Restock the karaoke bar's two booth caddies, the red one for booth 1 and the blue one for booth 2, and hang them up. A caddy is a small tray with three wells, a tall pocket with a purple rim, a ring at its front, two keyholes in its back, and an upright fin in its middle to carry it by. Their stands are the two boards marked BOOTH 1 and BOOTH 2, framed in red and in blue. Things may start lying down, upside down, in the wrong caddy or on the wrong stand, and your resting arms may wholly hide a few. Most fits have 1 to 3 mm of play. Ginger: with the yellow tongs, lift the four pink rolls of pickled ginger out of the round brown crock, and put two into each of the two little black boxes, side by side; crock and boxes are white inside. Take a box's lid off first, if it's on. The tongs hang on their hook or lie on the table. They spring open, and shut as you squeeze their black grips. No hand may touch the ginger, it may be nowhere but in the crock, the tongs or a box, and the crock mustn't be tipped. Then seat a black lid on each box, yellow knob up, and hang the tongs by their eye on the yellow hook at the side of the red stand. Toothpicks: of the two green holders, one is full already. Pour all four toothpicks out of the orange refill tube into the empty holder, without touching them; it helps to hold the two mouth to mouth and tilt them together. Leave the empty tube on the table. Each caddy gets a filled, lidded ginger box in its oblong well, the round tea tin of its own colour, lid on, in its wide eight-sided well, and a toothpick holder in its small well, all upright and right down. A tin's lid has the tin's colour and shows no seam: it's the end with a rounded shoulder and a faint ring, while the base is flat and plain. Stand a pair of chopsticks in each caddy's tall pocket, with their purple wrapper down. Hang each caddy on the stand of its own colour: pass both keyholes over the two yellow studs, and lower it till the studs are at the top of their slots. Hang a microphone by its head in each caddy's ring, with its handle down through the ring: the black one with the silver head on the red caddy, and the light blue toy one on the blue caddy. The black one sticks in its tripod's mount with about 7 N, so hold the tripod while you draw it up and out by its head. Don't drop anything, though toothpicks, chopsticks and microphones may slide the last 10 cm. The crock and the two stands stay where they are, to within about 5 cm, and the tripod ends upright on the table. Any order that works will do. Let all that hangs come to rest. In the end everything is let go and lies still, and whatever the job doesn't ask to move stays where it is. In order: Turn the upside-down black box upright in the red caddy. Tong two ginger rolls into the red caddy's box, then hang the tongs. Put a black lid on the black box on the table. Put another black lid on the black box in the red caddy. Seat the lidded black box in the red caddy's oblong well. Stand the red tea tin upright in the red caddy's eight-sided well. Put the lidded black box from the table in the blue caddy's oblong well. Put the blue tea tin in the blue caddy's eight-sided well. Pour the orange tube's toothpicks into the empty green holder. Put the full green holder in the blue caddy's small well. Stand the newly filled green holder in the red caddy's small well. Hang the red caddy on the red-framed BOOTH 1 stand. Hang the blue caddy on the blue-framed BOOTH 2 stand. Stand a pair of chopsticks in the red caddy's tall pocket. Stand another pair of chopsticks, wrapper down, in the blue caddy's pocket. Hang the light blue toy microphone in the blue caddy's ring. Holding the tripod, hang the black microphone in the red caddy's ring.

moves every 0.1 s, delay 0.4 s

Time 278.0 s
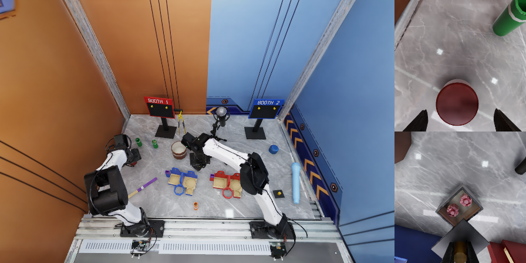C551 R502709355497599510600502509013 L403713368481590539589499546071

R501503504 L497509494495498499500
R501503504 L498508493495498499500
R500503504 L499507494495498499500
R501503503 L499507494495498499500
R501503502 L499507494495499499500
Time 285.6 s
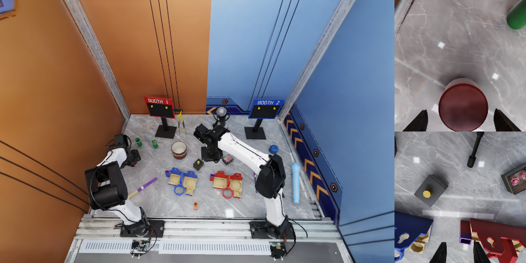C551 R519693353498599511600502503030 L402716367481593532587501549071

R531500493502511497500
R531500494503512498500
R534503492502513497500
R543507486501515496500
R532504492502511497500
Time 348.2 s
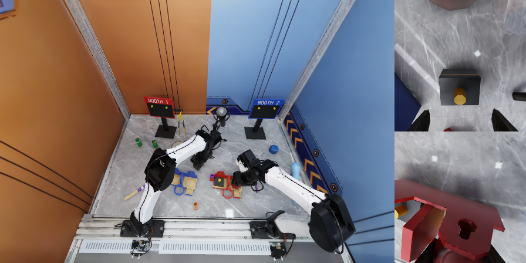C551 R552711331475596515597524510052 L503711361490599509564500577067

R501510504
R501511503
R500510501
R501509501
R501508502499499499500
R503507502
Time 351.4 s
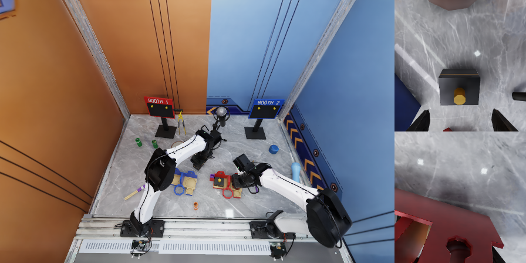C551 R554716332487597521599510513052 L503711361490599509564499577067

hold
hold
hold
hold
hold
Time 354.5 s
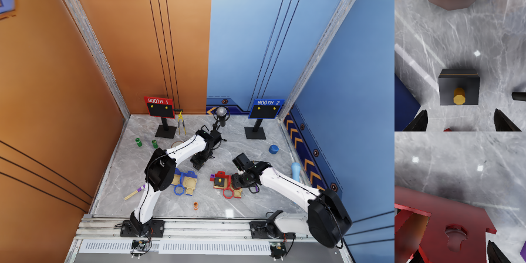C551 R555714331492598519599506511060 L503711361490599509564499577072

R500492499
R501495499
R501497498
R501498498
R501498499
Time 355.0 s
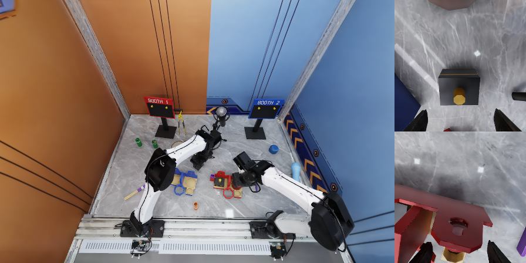C551 R555711331490597520599507511060 L503711361490599509564499577072

R501497499
R500497499
R500498500
hold
hold
hold
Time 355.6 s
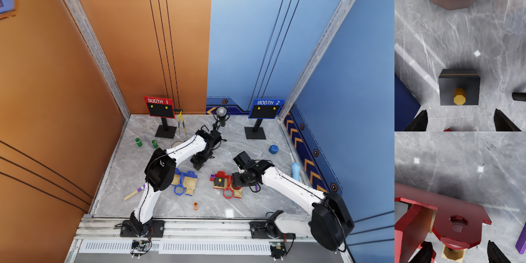C551 R555710331491598520599507511060 L503711361490599509564499577072

L500507502
L500513505501500499500
L500513505
L500514506
L501513506
L501512505
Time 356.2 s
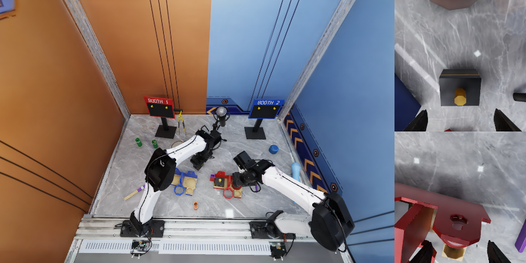C551 R555710331491598520599507511060 L503712361490599509564500577072

L501511504
L501510504
L500509504
L499509503500500500500
L499509503
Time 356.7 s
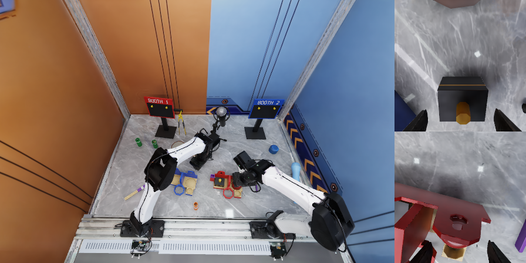C551 R555710331491598520599507511060 L502717361490599509563499577072

L500508503
L500507502
L501504502
L501503502
L500502502
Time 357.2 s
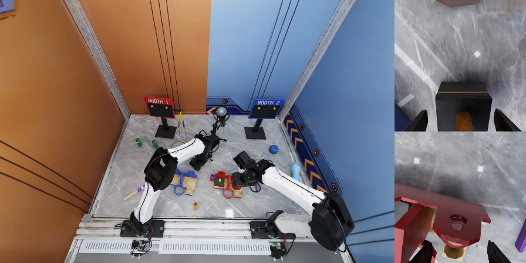C551 R555710331491598520599507511060 L502719362490599509563499578072

L500503502
L500503502
L500502501
hold
hold
hold
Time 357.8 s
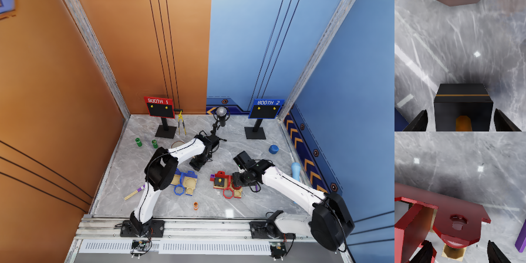C551 R555710331491598520599507511060 L502720362490599509563499578072

hold
L500500500500500500494
L500500500500500500494
L500500500500500500488
L500500500500500500488
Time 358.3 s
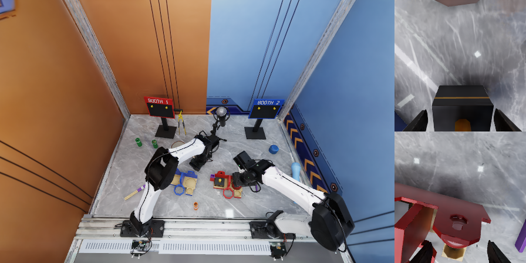C551 R555710331491598520599507511060 L502721362490599509563499578072

L500500500500500500488
L500500500500500500488
L500500500500500500488
L500500500500500500488
L500500500500500500494
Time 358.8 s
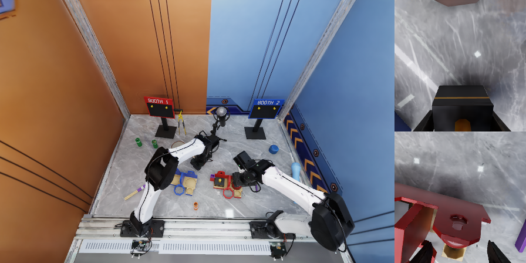C551 R555710331491598520599507511060 L502721362490599509563499578054

L500500500500500500494
L500500500500500500494
L500500500500500501504
hold
hold
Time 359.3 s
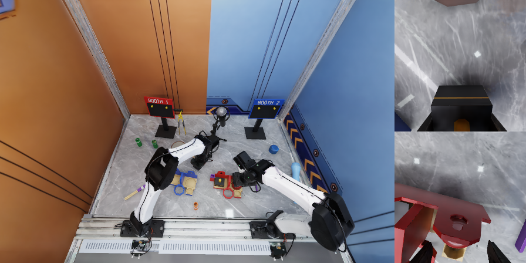C551 R555710331491598520599507511060 L502721362490599509563499578050

R505487496500500498510 L497488496498502502500
R509474493498500496510 L494476492495505503500
R513463501501498497505 L495460492496509501500
R516461509503496498500 L496449493498513498500
R526475516504497497500 L493450491500514497500
R533486520503497496500 L491448490501514495500
R531495518502497496500 L492451491503512494500
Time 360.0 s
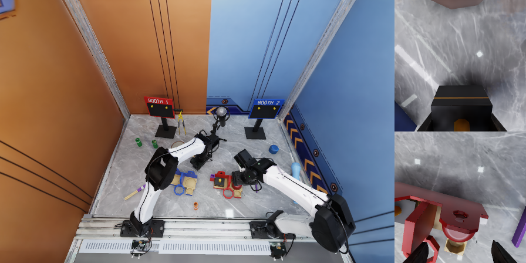C551 R555704332490597521599508511069 L501718362489599507565502576050

R530499520502496497500 L490457489502512495500
R530503523502496498500 L488464487502512496500
R528505525501496498500 L487470485501511496500
R528507527502496498500 L486472484501511496500
R528506528503496499500 L486473485502511496500
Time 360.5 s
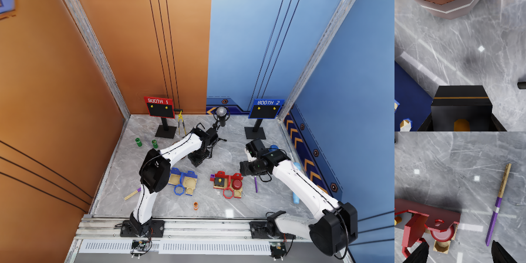C551 R565694340492595529599506509069 L499705360492599508576501565050

R531507529503497499500 L485473485503511496500
R522505522502497499500 L489478488502508496500
R521505523502497500500 L488479488503509496500
R524506524502497500500 L487480487503511495500
R531508528502499500500 L483479484503513495500
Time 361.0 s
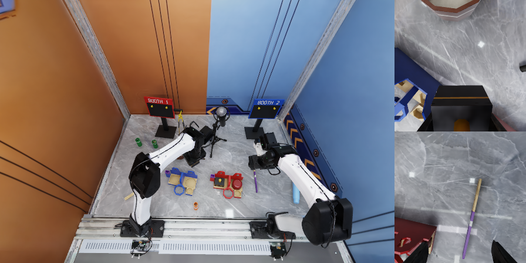C551 R578696349494595530600504508069 L494698355496600509584499555050

R523508521 L490479491504510494500
R521508521502498500500 L489480491506512494500
R524507523 L486484488505514494500
R532508528502499500500 L480484483505517495500
R523508522 L488483490506513494500
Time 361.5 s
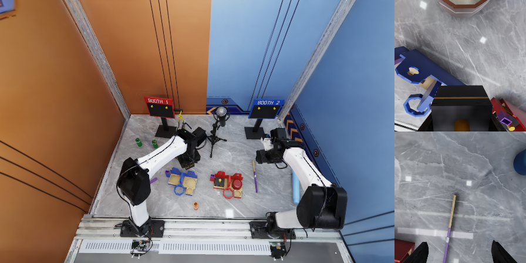C551 R590698358496595532600502505069 L488694350498600508590498545050

R521509521501499500500 L488485491507513494500
R523509522501499500500 L486490491507513494500
R529510526 L481492489506513495500
R534513527501501500500 L483492492508513494500
R532514528502501500500 L487493495509514494500
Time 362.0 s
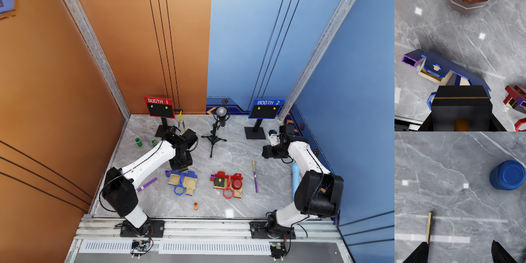C551 R600700366498594533600501503069 L480691344502599510595495531050

R520511520 L494495498507512494500
R517511518 L498496502508512494500
R515511518501499500500 L499498504509513494500
R517513520502500500500 L499503504509513494500
R516516518 L499503506510513494500
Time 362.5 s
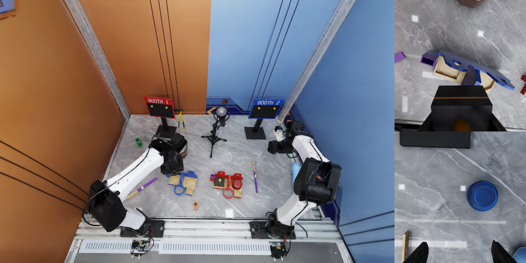C551 R612703376500594535600500500069 L471692339505599512598493517050

R512517513501500501500 L502505509510513494500
R509515512 L504506510510513494500
R504515509 L506506510510512494500
R501516507 L506506510510510494500
R500513504 L507505511510509494500
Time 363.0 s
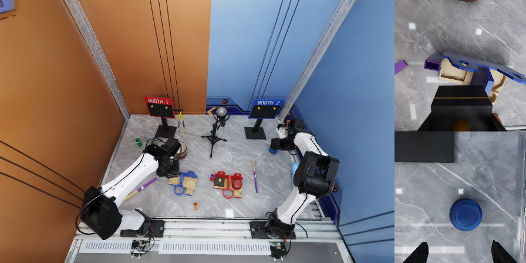C551 R619706383501593537600499499069 L468696338508599514600491504050

R499512502 L508504512510509495500
R498511500 L508503511509508495500
R498512499 L507502510509506495500
R498512498 L507501509508505495500
R498512498498499502500 L507500509508504495500
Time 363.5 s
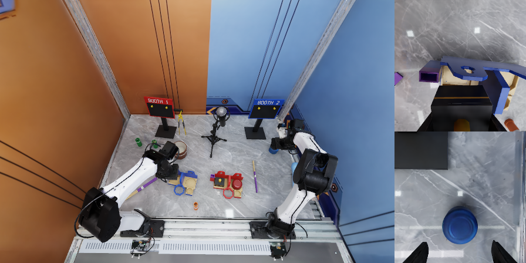C551 R621709386502592539600499498069 L466703338511598515599490492050

R498511497 L507498510508504495500
R498509497 L507498510508504495500
R499505497 L507498509507503495500
R500503498 L507498509507503495500
L507499509507503495500
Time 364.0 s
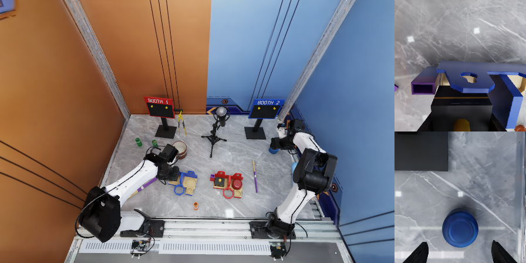C551 R620710386501592539600499499069 L466708338512598517598491485050

L507499509507504495500
L507500507506503495500
L506500507506503496500
L506498506505502496500
L506496507505502496500
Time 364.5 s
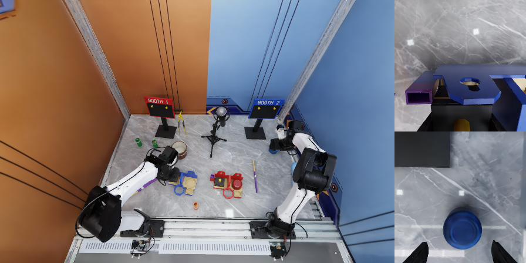C551 R620711386500593538600500499069 L466711339513597518598490482050

L507494508505501496500
L506494507505501496500
L506494507505501496500
L506494507504501496500
L505494506504500496500
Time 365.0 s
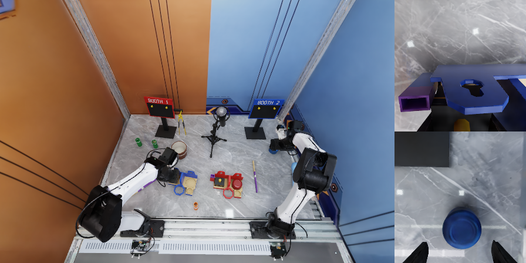C551 R620712386500593538600500499069 L466713338513597518597490479050

L504494505503500497500
L503495503503500498500
L502497501
L501498500
L500500499
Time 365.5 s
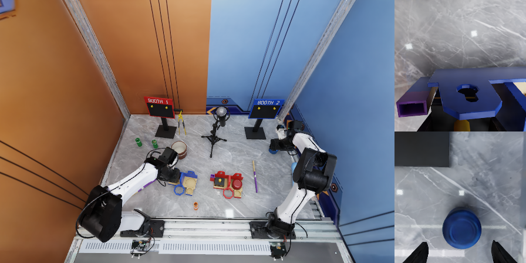C551 R620712386500593538600500499069 L467713340516597520597489479050

hold
hold
L500505499500499499500
L499510500
L499511500
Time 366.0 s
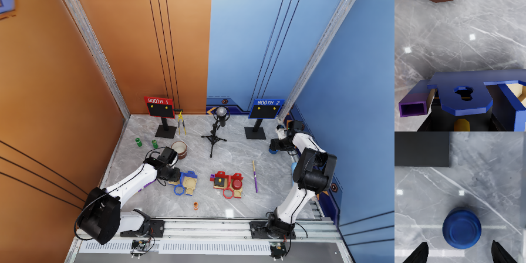C551 R620712386500593538600500499069 L468711340517596523597488478050

L500509501
L499506502
L498506502
L497505501
L497505501
L497504500
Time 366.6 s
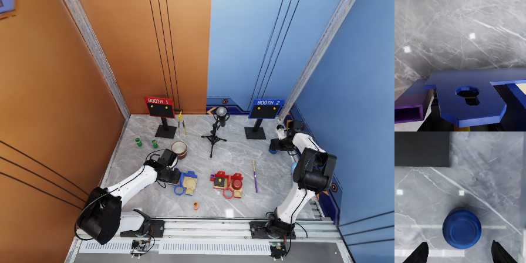C551 R620712386500593538600500499069 L468715339518596522597487478050

L497504500
L496504499499500500500
L495505497498499501500
L495504497
L496504497498500502500
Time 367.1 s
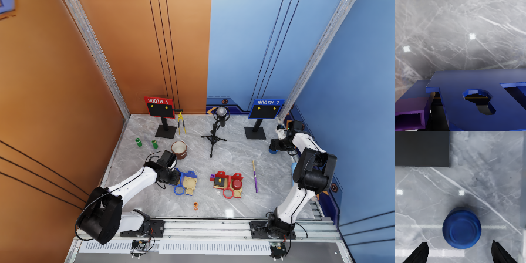C551 R620712386500593538600500499069 L467717339518596523597487479050

L497504498498500503500
L498503498497500504500
L498504499496500505500
L497503499496500505500
L498502500496500506500
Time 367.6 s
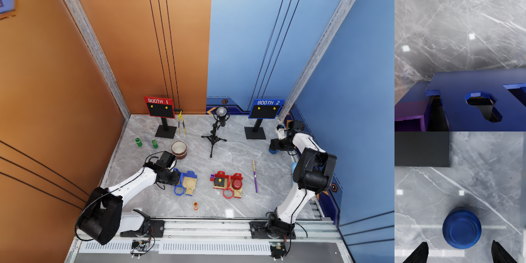C551 R620712386500593538600500499069 L466718338518596522597486480050

L498501500497500506500
L499501501497500505500
L499501501497499504500
L498501501498499503500
L498501500498499503500
L498501500499499503500
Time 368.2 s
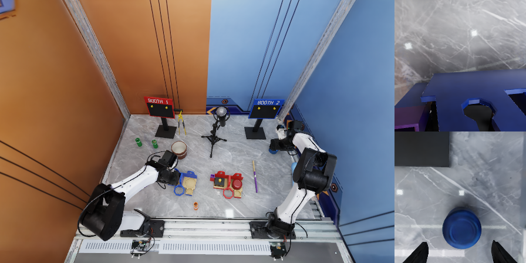C551 R620712386500593538600500499069 L466719338515597520597489479050

L498501500499499503500
L498501501498499503500
hold
hold
hold
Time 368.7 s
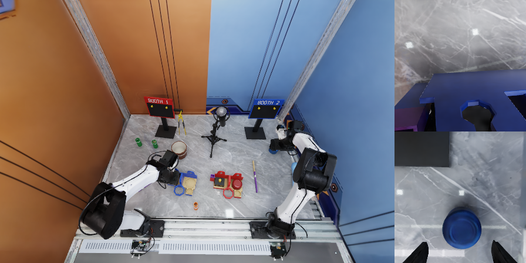C551 R620712386500593538600500499069 L466719339514597519597490479050

hold
hold
hold
L499500499500500500514
L499500499500500500512
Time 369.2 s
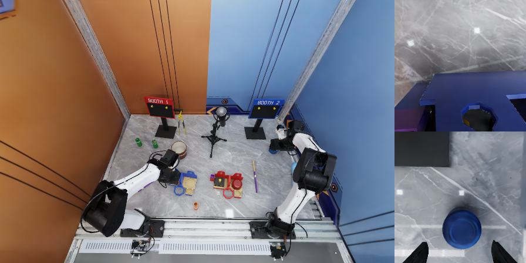C551 R620712386500593538600500499069 L466719339512598518598491480050

L500500499500500500508
hold
hold
hold
hold
hold
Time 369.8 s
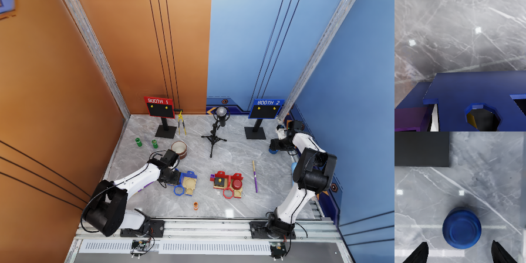C551 R620712385500593538600500499069 L466719339511598518598493480063

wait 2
R501505504
R502510508501500499500
R502510508
R502512509
R502511508
R501511507
R501511506
R500511506
R500509506
R500509506500500499500
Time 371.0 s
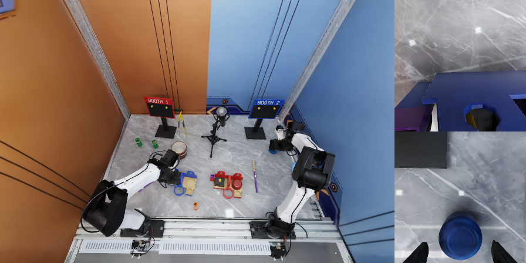C551 R621715387500593538600500499069 L466719339511598517598493480063

R499510505
R499508505
R499505505
R499503504
R499503504
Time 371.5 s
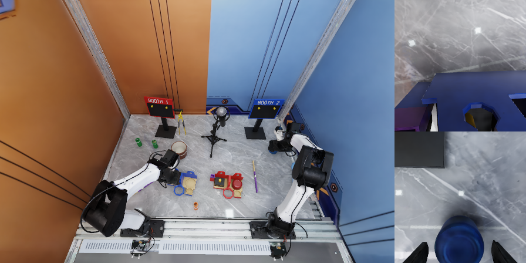C551 R621718388500593538600500499069 L466719339511598518598492480063

R499503503
R500503503
R499502502
R499501501
hold
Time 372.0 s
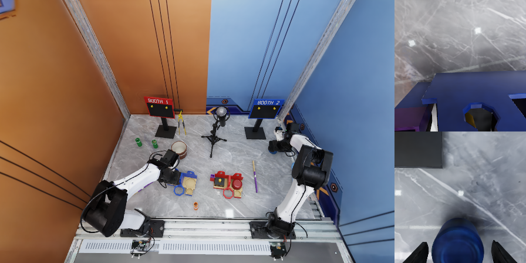C551 R621719388500593538600500499069 L466719339511598518598492480063

R498499501
hold
hold
hold
hold
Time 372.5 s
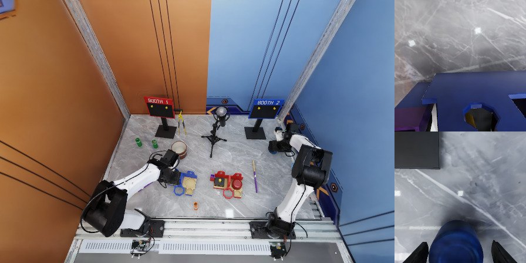C551 R621720389501593538600499498069 L466719339511598518598492480063

hold
R501500500499500500494
R501500500499500500494
R501499500499500500488
R501499500499500500488
R501499500500500500488
R501498501500500500488
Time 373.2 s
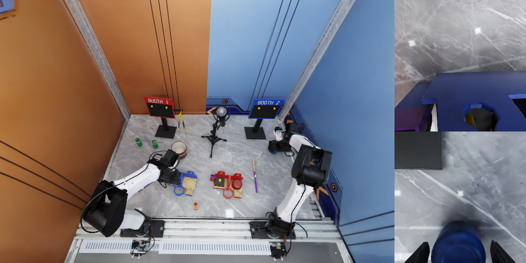C551 R621720389501593538600499499065 L466719339511598518598492480063

R501498502500500500488
R501498502500500500494
R501498501501500500494
R500499500501500500494
R500499500501500500504
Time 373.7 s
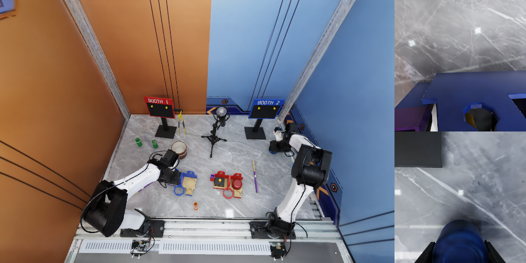C551 R621720388501593537600500499052 L466719339511598518598492480063

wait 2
R499489496499500501500 L496493495498500501500
R497479492497500501500 L493485490496500502500
R493467485 L492478489496500502500
R490456481500501500500 L494473492
R492458483 L496478495
R488463477 L494479496498502501500
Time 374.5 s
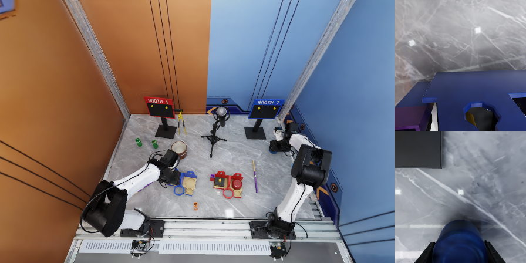C551 R621720388500593536600500499052 L465719338511598517598493480063

R482474468 L492478497498504501500
R477479459497501501500 L491474500499505501500
R475478458 L487471509501503500500
R476475460 L483472515502502500500
R476477460498501501500 L479472520503500500500
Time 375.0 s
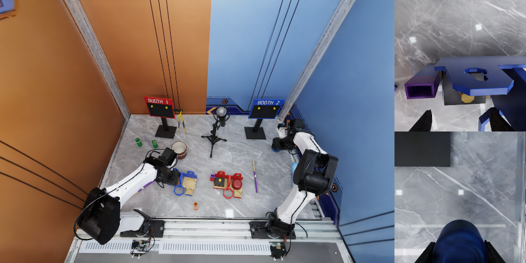C551 R619707383501593537600500498052 L464711335510598515598493480063

R483485471 L486480514
R483488471497501502500 L485484518503500501494
R480490467497502502500 L481486524504499502494
R475488460497502502500 L475484533505496502488
R480487469 L481487527504497502490
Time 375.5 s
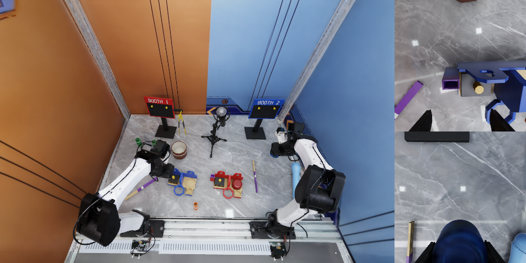C551 R610699369500593536600501498052 L458702341511598519598493480063

R481487471498502502500 L483489529505497502494
R480491469497502502500 L481492533505497503500
R475492463496502502500 L476491542507494503500
R480492469497502502500 L480491537507495503500
R479491470498503502500 L481493538507496503500
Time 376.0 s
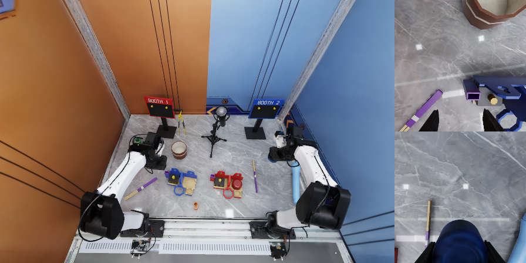C551 R602693359499593536600502497052 L452697349509597523599494485047

R477493469497504502500 L480494541507496503500
R472493465497503503500 L477496548507495503500
R469491465497504503500 L476499550506496504500
R468491465498505504500 L478501550506497504500
R470494468497506503500 L480501546505497503500
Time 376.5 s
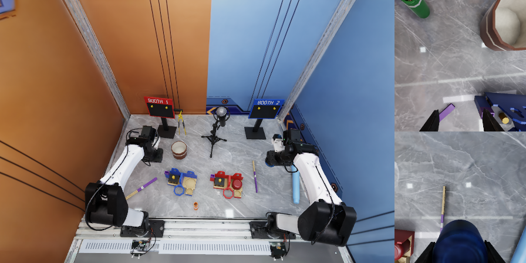C551 R594689350497594535600504497052 L445696360506596528600496491047

R470496471497507503500 L482502541505498503500
R469497474498507503500 L483503538504499503500
R469498477499507504500 L484503535503499503500
R468499480499506504500 L486504532503499502500
R467500483500506504500 L487505528503500502500
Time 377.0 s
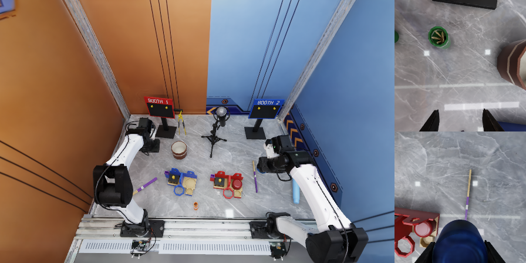C551 R579684339492593536600509498052 L438698376503595531600498497047

R464501486500505504500 L488505526503500502500
R477501491500506503500 L490503521
R477502495500505503500 L491502520
R472502498501504503500 L491502519
R462502497502501504500 L491503520
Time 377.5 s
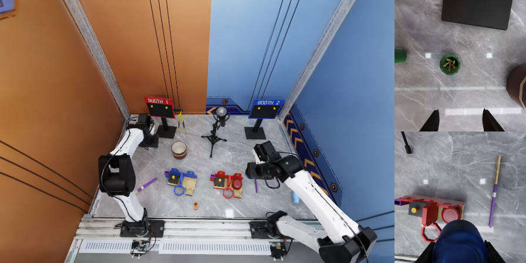C551 R563683331486593535599515499052 L435701386502595532600499498047

R469500500503502504500 L492504518
R469499503503503504500 L492504516
R466499505503503504500 L493504515
R458500504503501504500 L492504516
R467497505504501505500 L493503514
